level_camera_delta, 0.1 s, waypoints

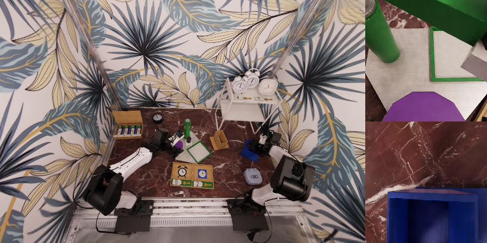R 489 825 438, -7 83 55, 81 37 -46, 51. L -12 757 407, 61 68 42, 57 0 -82, 87. Camera 887, 2 79 62, 100 -3 0

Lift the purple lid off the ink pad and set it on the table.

R500500501501500500486 L499505504500497501483
